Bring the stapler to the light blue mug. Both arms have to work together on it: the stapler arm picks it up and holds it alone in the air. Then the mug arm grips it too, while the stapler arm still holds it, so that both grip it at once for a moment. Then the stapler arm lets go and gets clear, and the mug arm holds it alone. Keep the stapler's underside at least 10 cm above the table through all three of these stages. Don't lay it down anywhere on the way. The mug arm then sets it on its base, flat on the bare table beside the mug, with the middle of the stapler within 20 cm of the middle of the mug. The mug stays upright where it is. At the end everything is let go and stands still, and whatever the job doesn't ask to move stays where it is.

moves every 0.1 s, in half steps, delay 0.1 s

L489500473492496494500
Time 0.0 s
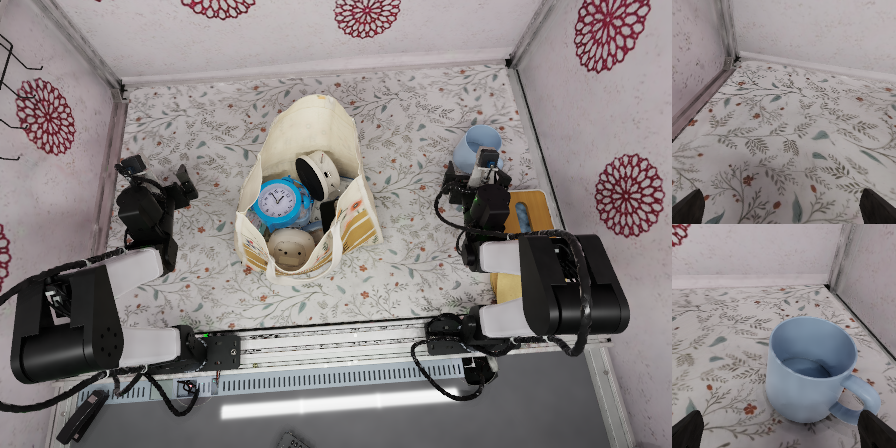C570 R574686353513530594599495488094 L395684348475536590595494529094

L481500445487492487500
L474498422481488483500
L473504412479486481500
L477520409473486476500
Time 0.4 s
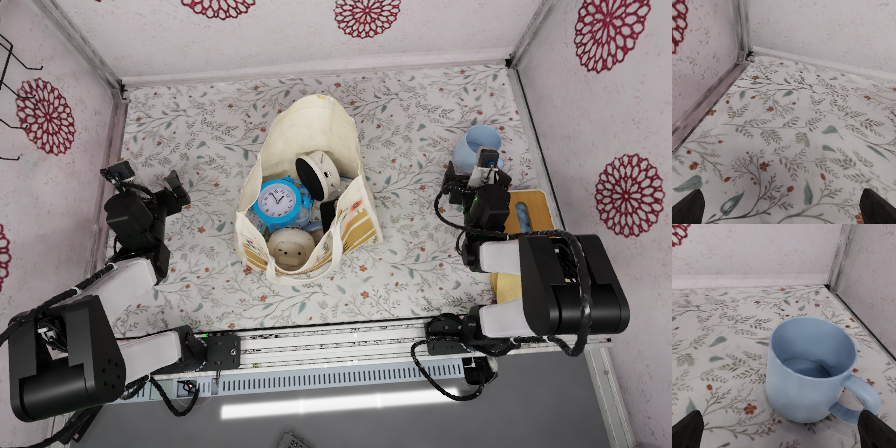C570 R574686353513530594599495488094 L392681343472539588594492533094

L479536403467486474500
L483538401467486474500
L487536401467486472500
L489534401467486472500
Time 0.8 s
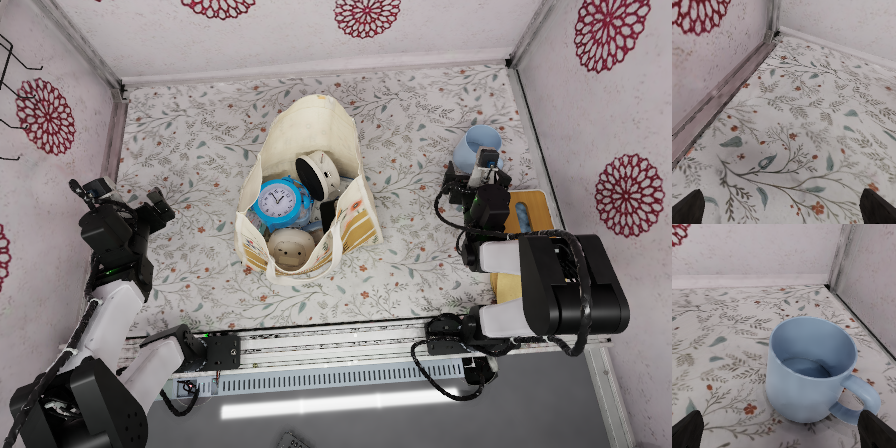C570 R574686353513530594599495488094 L386679330468548581589488543094

L491532401469486472500
L493524403471486474500
L493512407475486477500
L495504410475486477500
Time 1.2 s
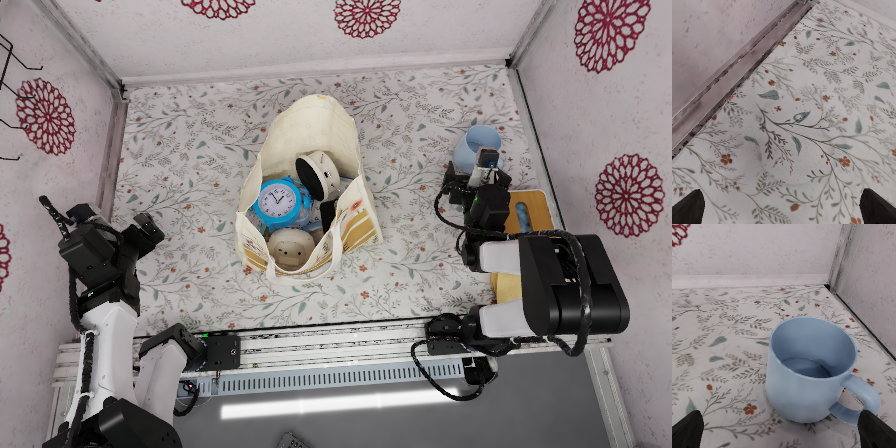C570 R574686353513530594599495488094 L382683312466563569581483556094

L497504410475486479500
L501504408475486479500
L503504406477484479500
L505500406477484479500
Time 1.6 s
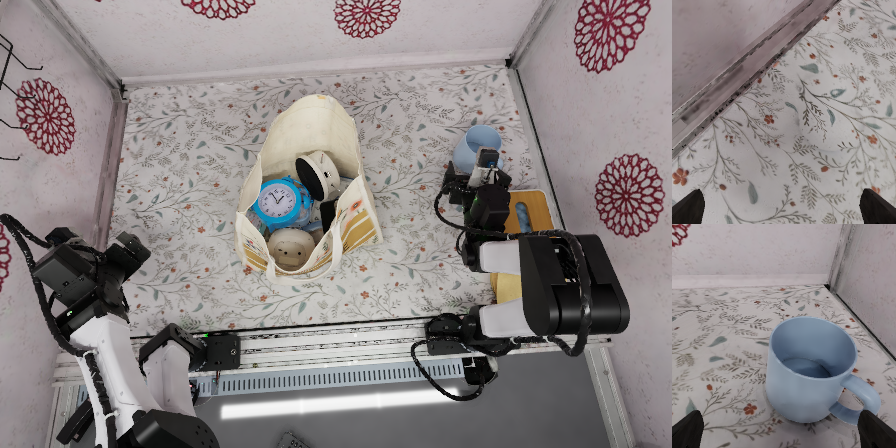C570 R574686353513530594599495488094 L378683298464573558572482567094

L507498408477484481500
L511496410479484481500
L513496411479484481500
L513494411479482481500
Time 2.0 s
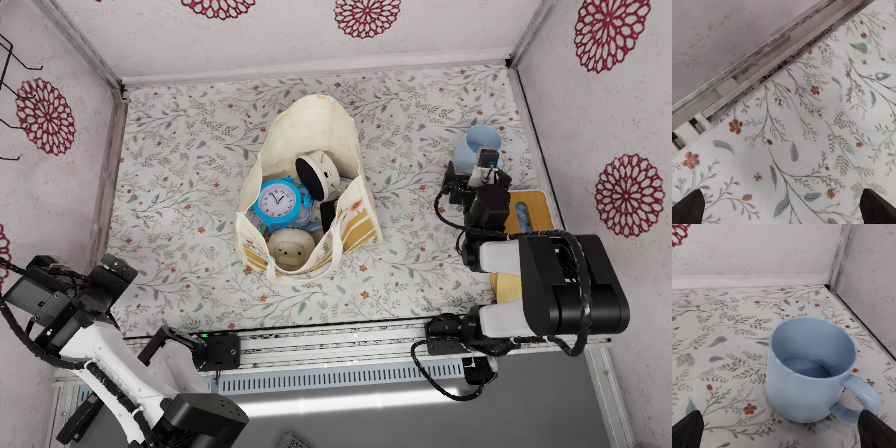C570 R574686353513530594599495488094 L376683283463582544559484579094

L513492413481484481500
L513492415481484483500
L515494415481484481500
L517494417481486481500
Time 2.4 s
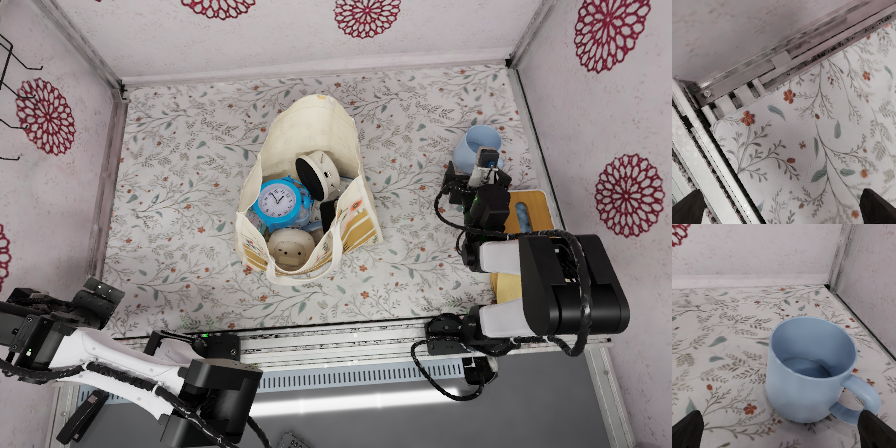C570 R574686353513530594599495488094 L375681268463588530544488589094

L517492417483484481500
L516490419485486483500
L516490419485486483500
L515492447489494487500
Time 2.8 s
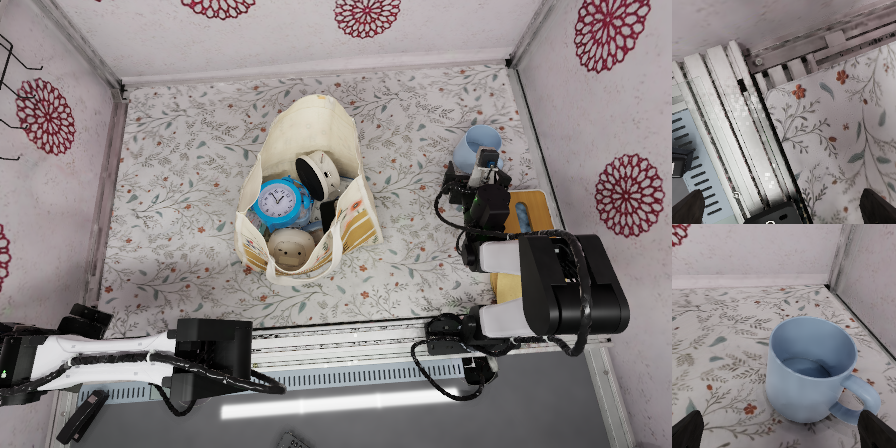C570 R574686353513530594599495488094 L375680253467593517529492595094

L515492453489496487500
L515492455491496489500
L511490449491492489500
L510490464492496492500
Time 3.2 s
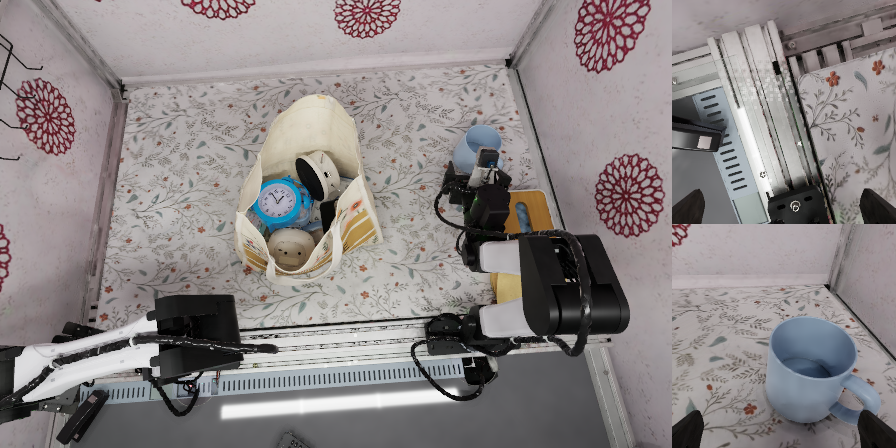C570 R574686353513530594599495488094 L376680245471595511521495598094

L510492472492500492500
L509490474494498494500
L510490472494496494500
L509492476496496494500
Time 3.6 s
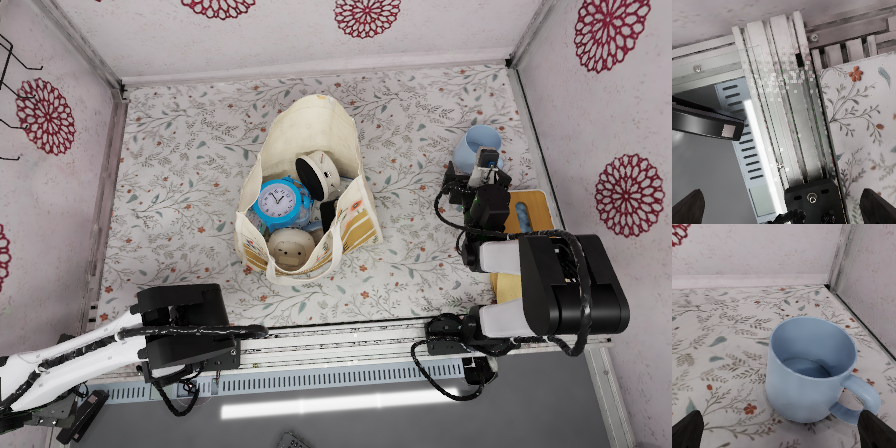C570 R574686353513530594599495488094 L376680239473596507517498598094

L509492480496498496500
L507492480496498496500
L507490480496498496500
L507490482496498496500
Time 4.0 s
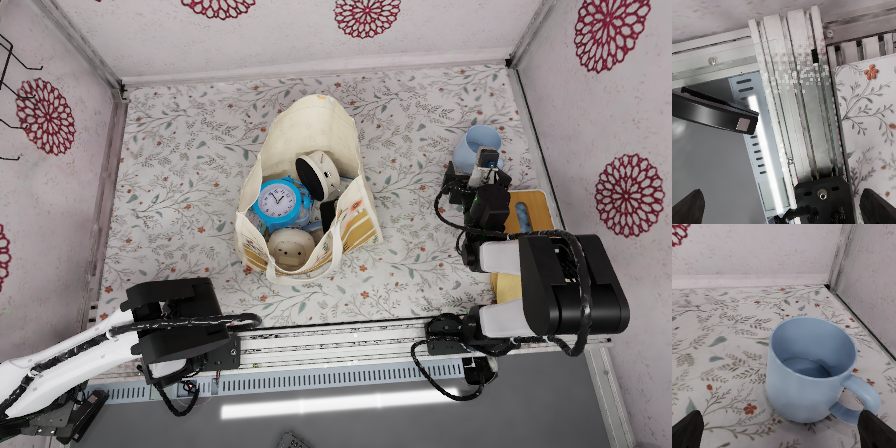C570 R574686353513530594599495488094 L376679236475597504514499599094

L507492488
L508492494
L506492498
L506492498
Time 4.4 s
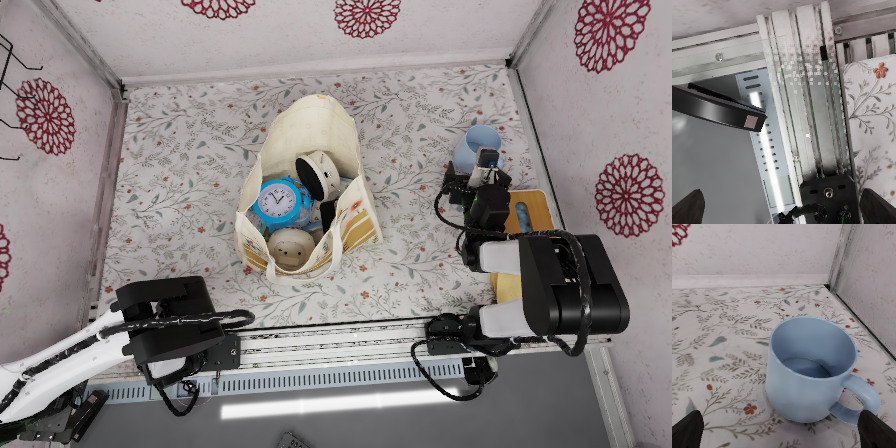C570 R574686353513530594599495488094 L376680234476597504513500599094

L506492498
L506492500
L506494500
L506496500
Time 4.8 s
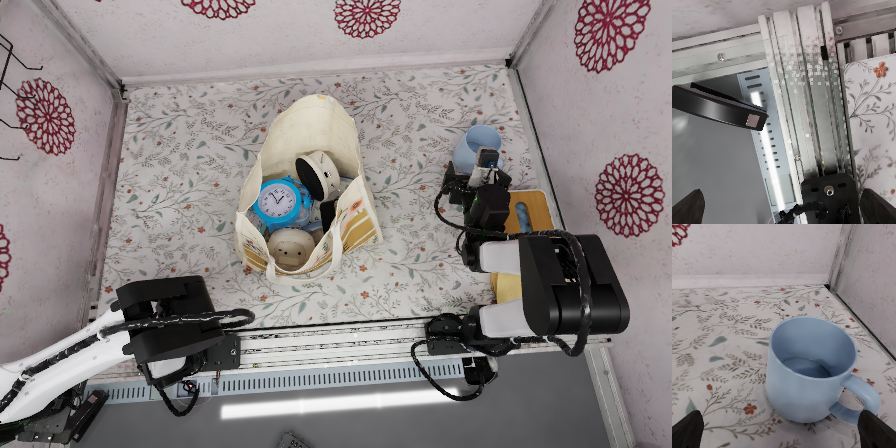C570 R574686353513530594599495488094 L376679234476597503514500599094

L504498500
hold
hold
hold
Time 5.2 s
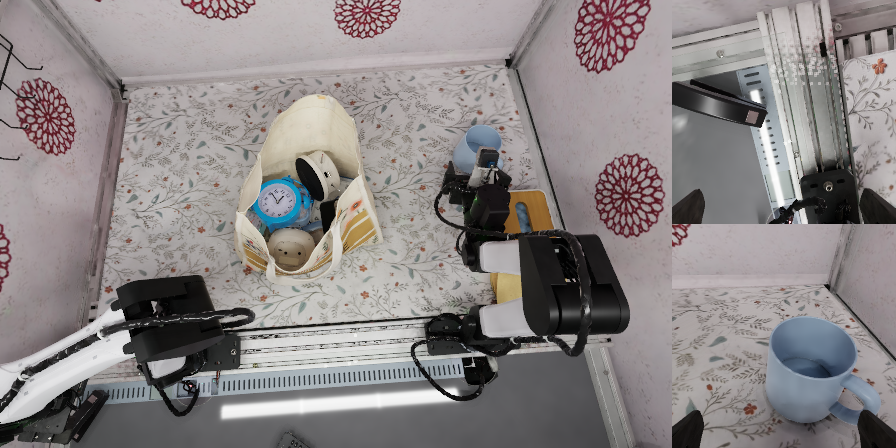C570 R574686353513530594599495488094 L377679234477597503514500599094

hold
L494504498496486504467
L490506497489472509467
L486510495487460515483
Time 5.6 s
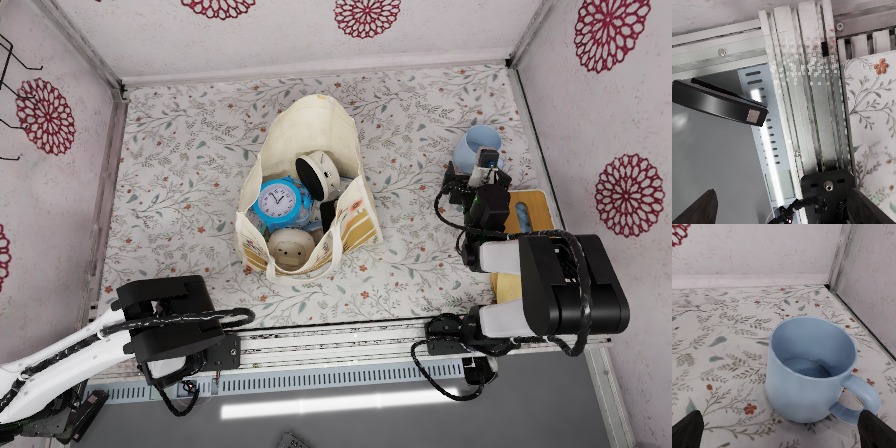C570 R574686353513530594599495488094 L377678234477597502511501599070

L484516493485452517500
L483520487487446519500
L479520483485442521500
L477520481485440523500
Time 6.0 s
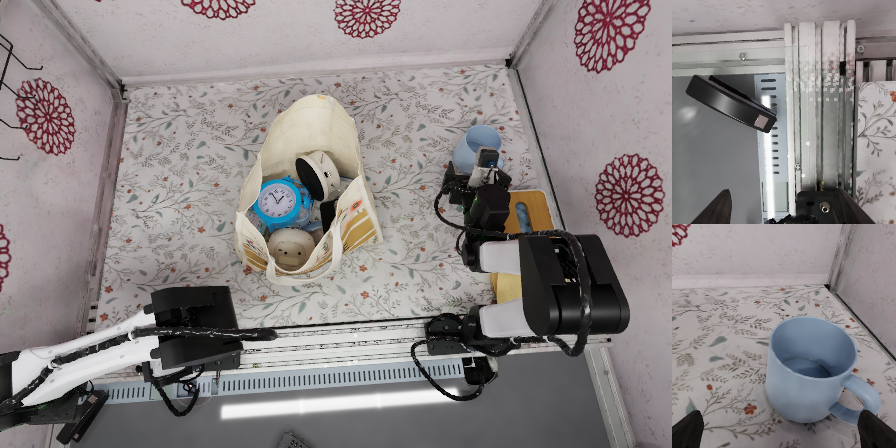C570 R574686353513530594599495488094 L376680234471595490494508599062

L477516479484440527500
L477514477486438529500
L479512475486438531500
L481508475486438531500
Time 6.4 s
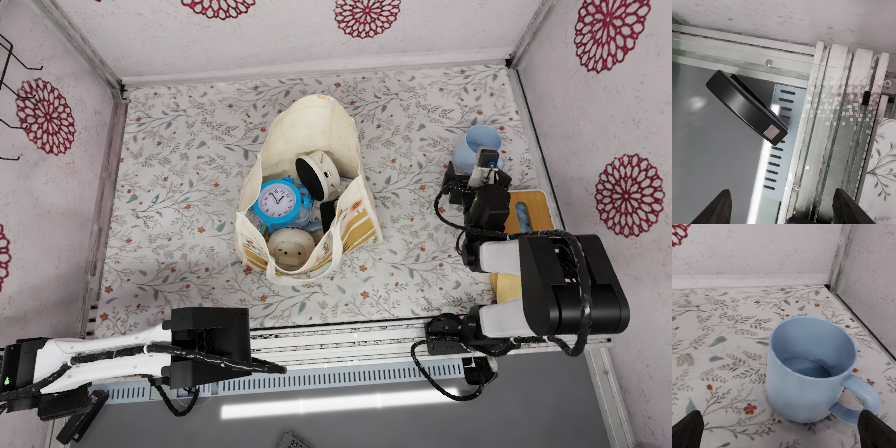C570 R574686353513530594599495488094 L374683233466591476470513594062

L483506475484438533500
L485506475484438533500
L487508473484438535500
L490512471482438535500
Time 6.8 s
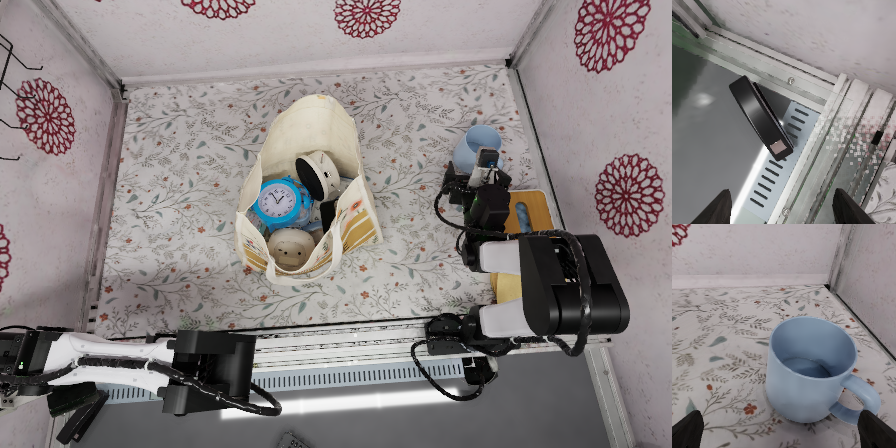C570 R574686353513530594599495488094 L372683232462584462447514584062

L490516471482440537500
L489522473482442537500
L489522473484448537500
L491518477486456533500
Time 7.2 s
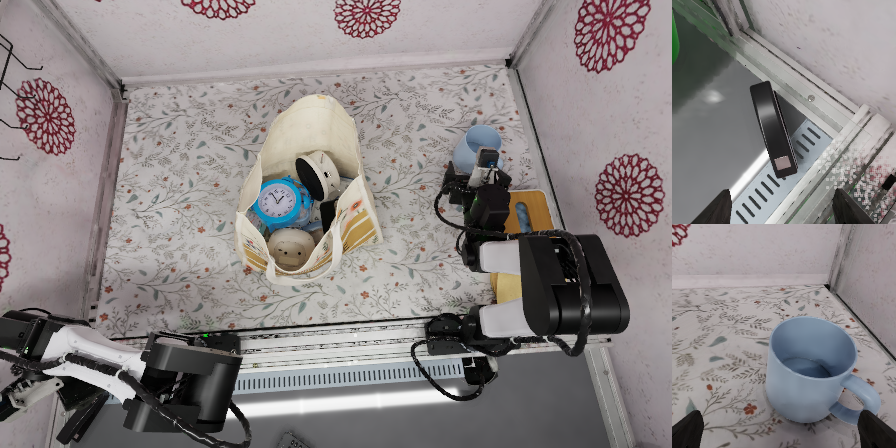C570 R574686353513530594599495488094 L371687230464577447427512567062

L493514480488466531500
L495512482489474525500
L499514484489478521500
L501514486491482518500
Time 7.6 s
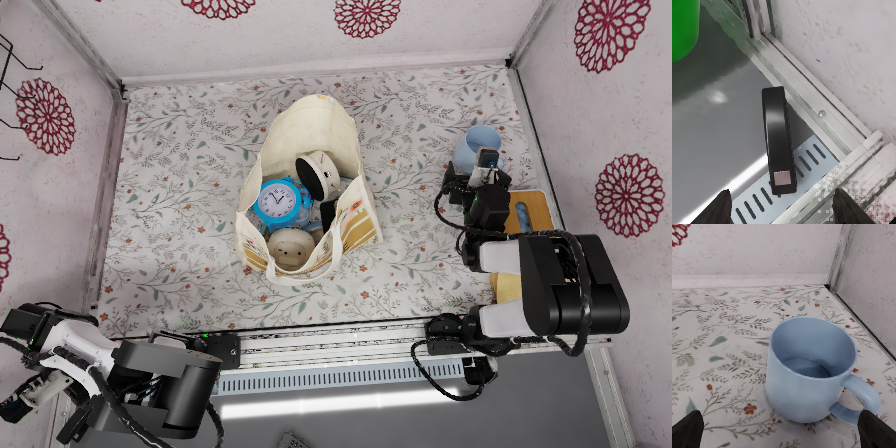C570 R574686353513530594599495488094 L370690229465571439417506555062

L503516488491482518500
L505516488491484516500
L505510490491488512500
L505504490491492510500
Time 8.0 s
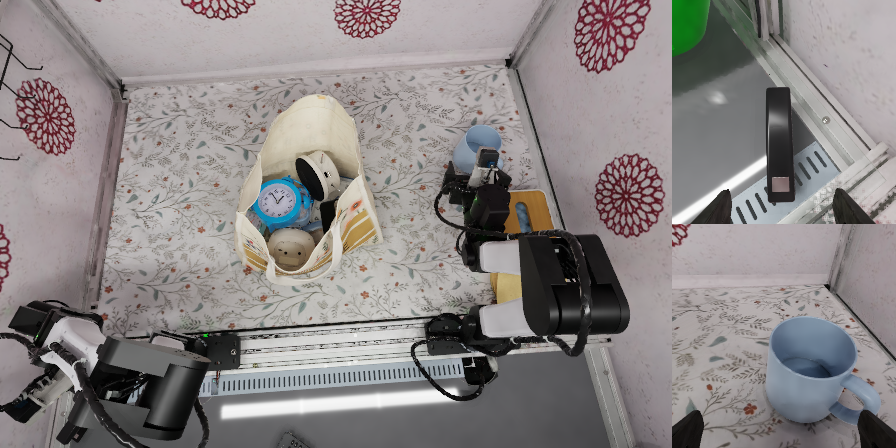C570 R574686353513530594599495488094 L369692228466568435413503549062

L505502490492496506500
L507502490492498504500
L507504490492498502500
L509504490492498502500
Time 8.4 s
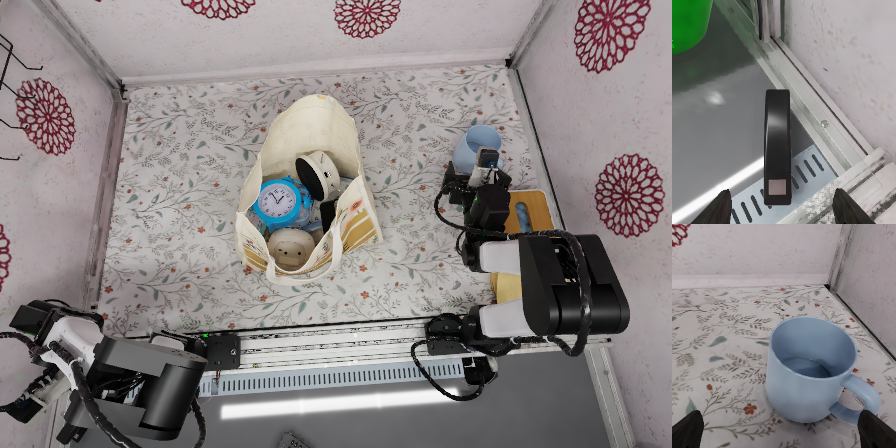C570 R574686353513530594599495488094 L369693228465567434412500547062

L506502492494498502500
L504500496
hold
hold
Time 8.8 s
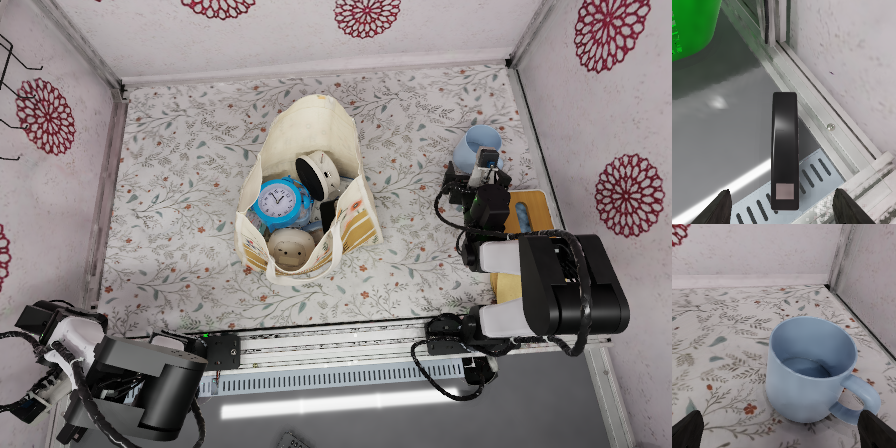C570 R574686353513530594599495488094 L370693227465565432411501546062

hold
hold
hold
L498524496
L494540492
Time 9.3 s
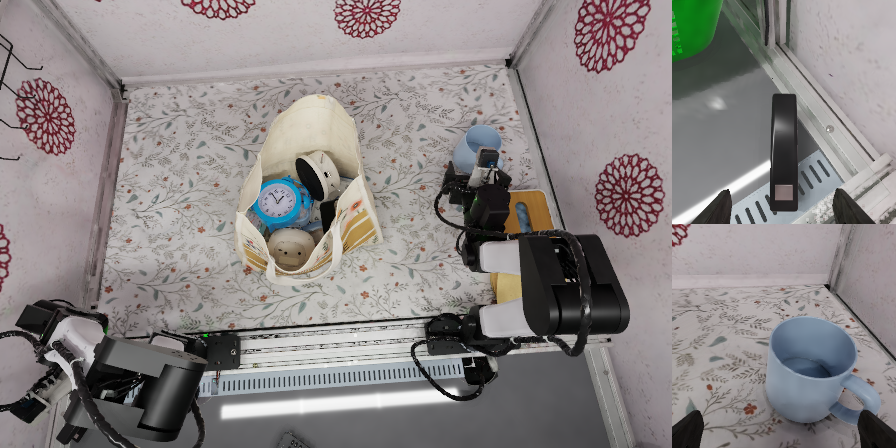C570 R574686353513530594599495488094 L370693227465564432411500546062

L495550490
L486534493
L482526497
L480520499504502506500
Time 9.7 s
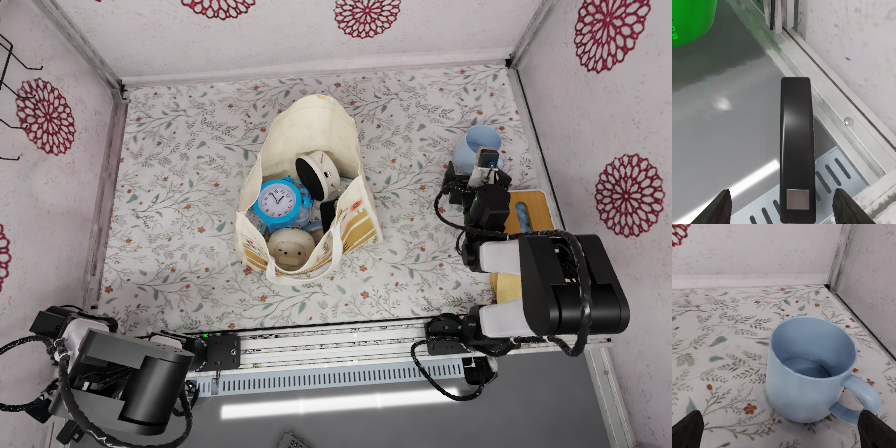C570 R574686353513530594599495488094 L371700225467564431411503546062

L486522497
L488522497
L488520497
L488518499
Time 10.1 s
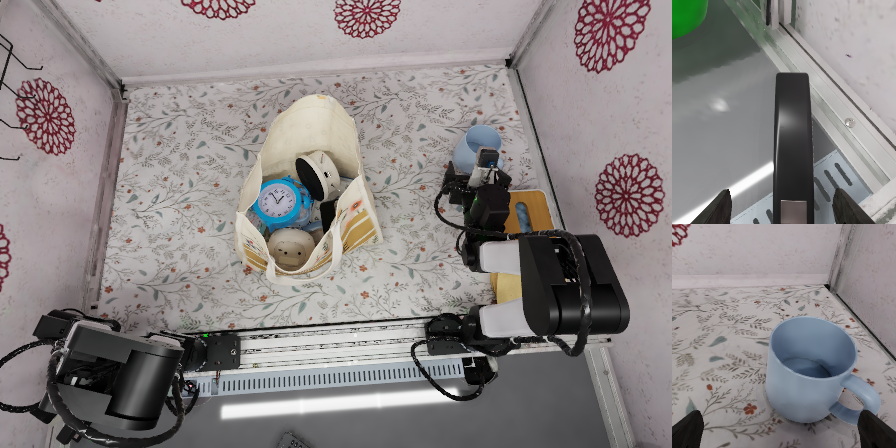C570 R574686353513530594599495488094 L370703224466564431411502546062

L490518499
L490518499
L492512502
L492508504
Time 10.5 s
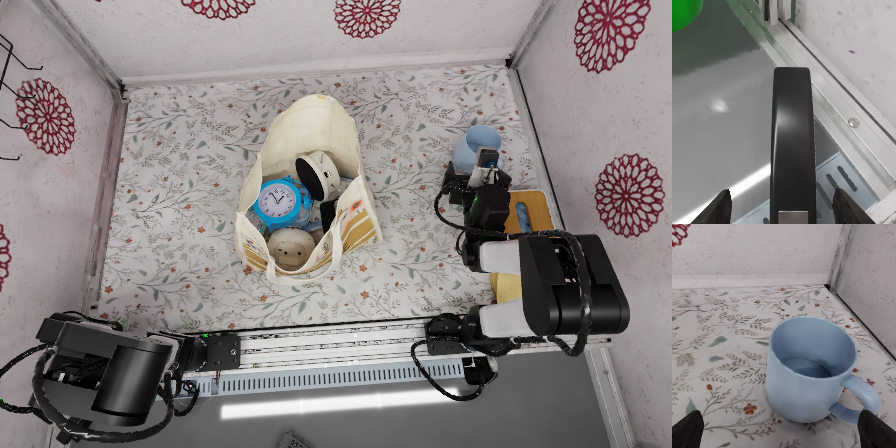C570 R574686352513530594599495488094 L369706224466563431411502546062

L494504504
L496506504
L498506504
L498506502
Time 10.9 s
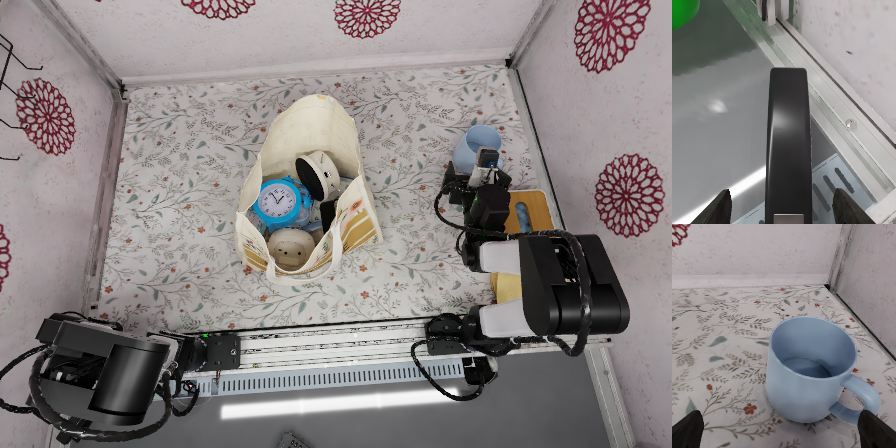C570 R574686352513530594599495488094 L369706224465563431411501546062

L498506502
L498504502
L500504504
hold
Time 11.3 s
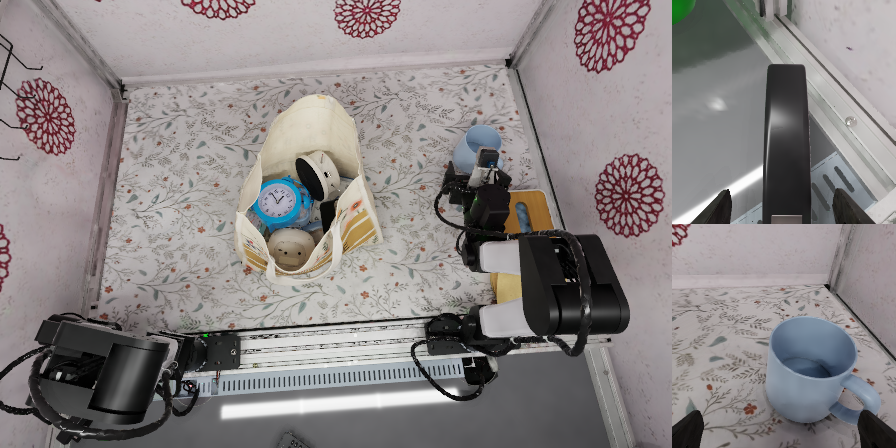C570 R574686352513530594599495488094 L369706224465564432411501546062

hold
hold
hold
L500498500500500500460
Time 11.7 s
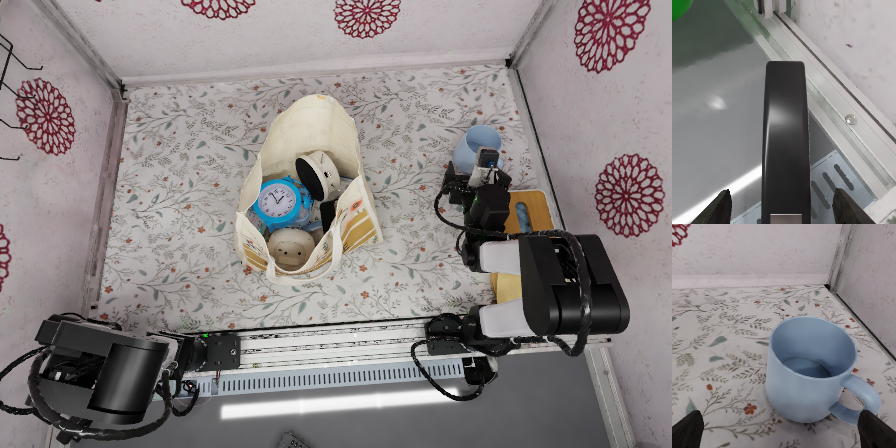C570 R574686352513530594599495488094 L369707224465565432412501547062

L500498500500500500460
L500498500500500500460
L500500500500500500475
L500500500500500500476
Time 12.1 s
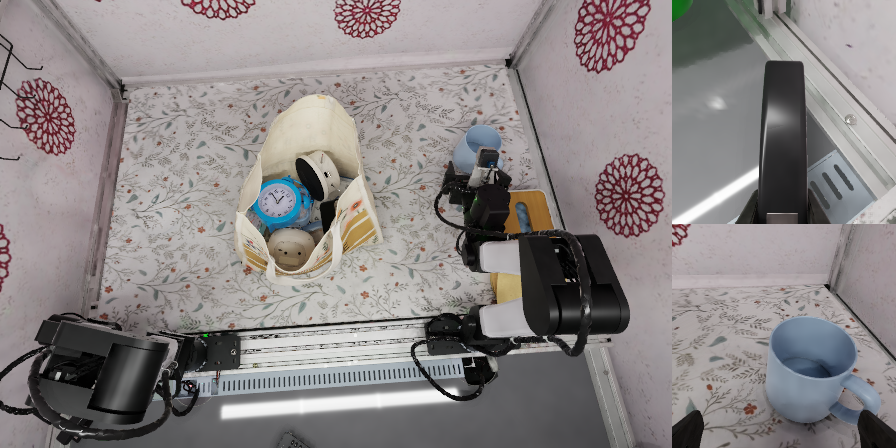C570 R574686352513530594599495488094 L369707224465565432412501547025

L500498500500500500476
L495468510500506498490
L491436520500514496490
L492414538498528494490
L497410554497540490490
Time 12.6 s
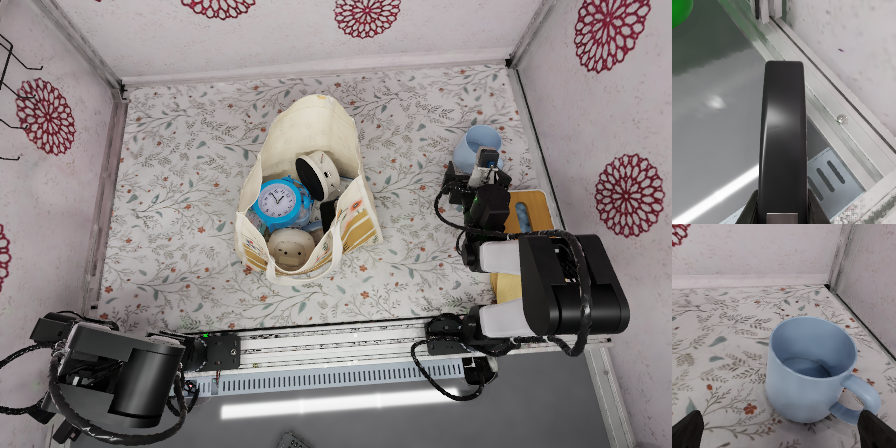C570 R574686352513530594599495488094 L367701226462566435413500550025

L515432557491548479490
L527448554489550475490
L524470529489532479490
L515482511491516485490
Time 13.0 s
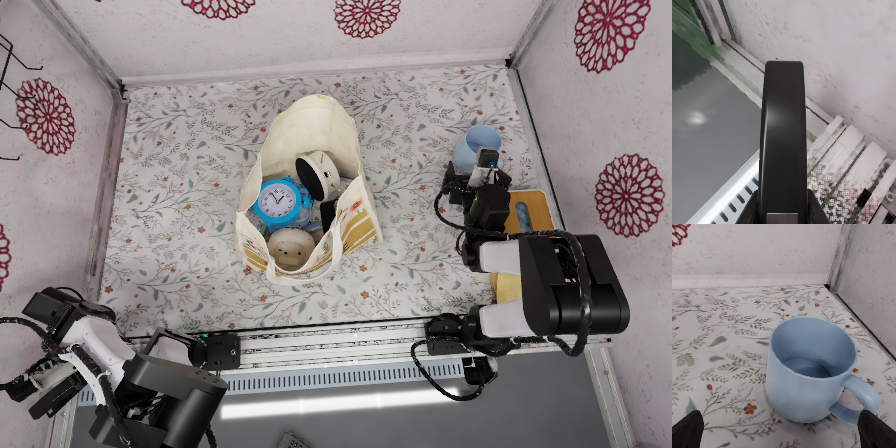C570 R574686352513530594599495488094 L367690236449567446429503570025

L508490498492506492490
L500492498
L496488500
L494488500
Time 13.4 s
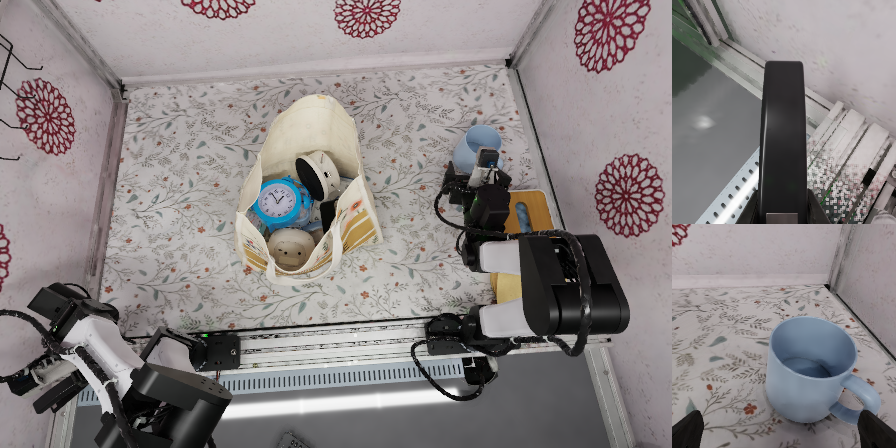C570 R574686352513530594599495488094 L369690237451568446432509573024

L492488502
L492490502
L494494500
L496496500
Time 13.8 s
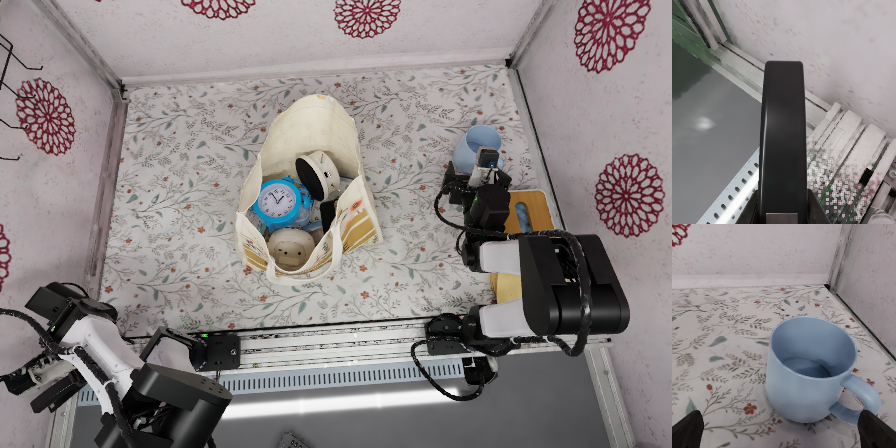C570 R574686352513530594599495488094 L369689237450568447433509574024

L498496498
hold
L498496498
L503486518498514498490
L508474538498532494490
L513466553498544492490
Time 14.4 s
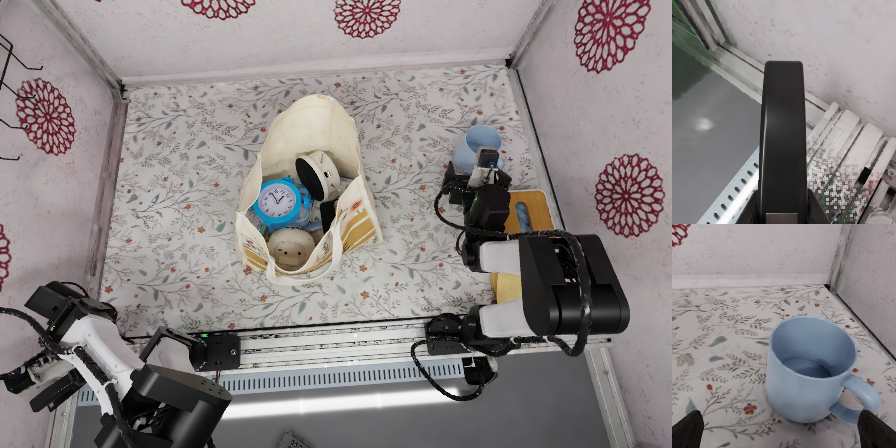C570 R574686352513530594599495488094 L368688239448568448436509576024

L521468555497548488490
L529476552495550482490
L533478552495552480490
L535478552495552480490
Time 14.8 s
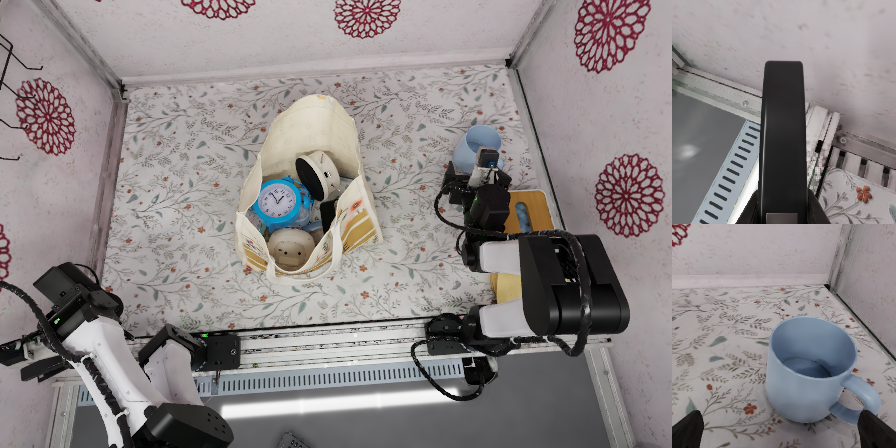C570 R574686352513530594599495488094 L369681249436568464458509590024

L535478554495554480490
L535476554495554480490
L537476554497554482490
L539474556497554482490
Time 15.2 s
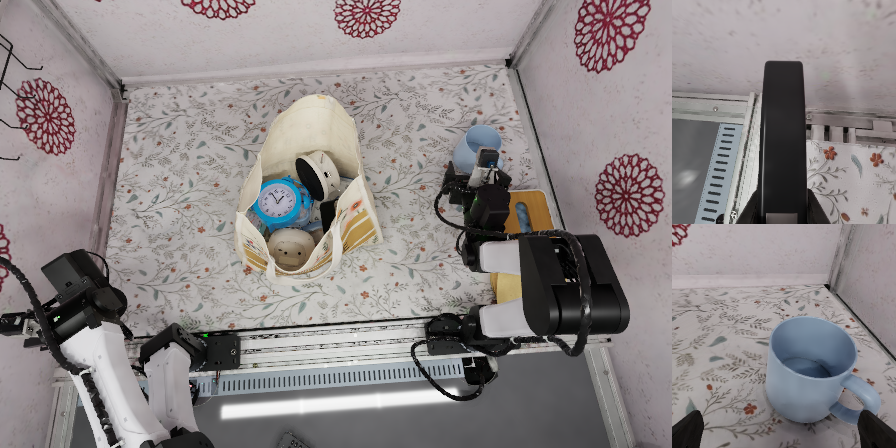C570 R574686352513530594599495488094 L372675258432571481485512598024

L541474556499554482490
L543472556499554484490
L543472556499556484490
L547472557499556486490
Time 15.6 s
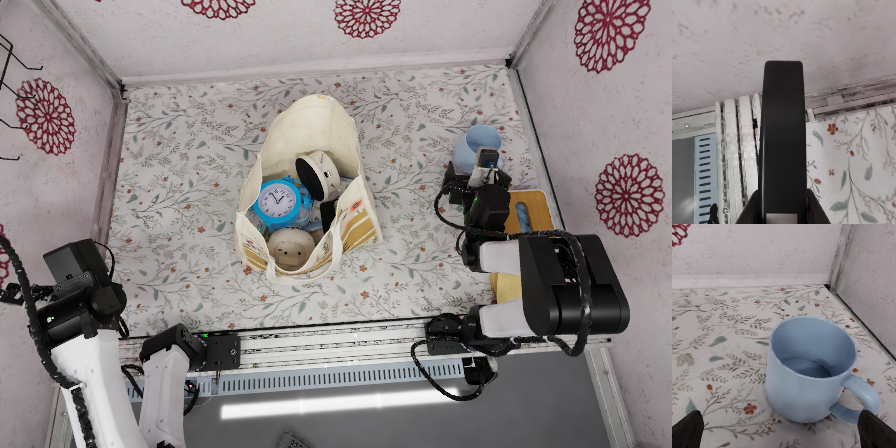C570 R574686352513530594599495488094 L377668268432574501514512598024

L547472557499556486490
L549470559499558488490
L551472559499558488490
R488488501500492496468 L553472561499558490490
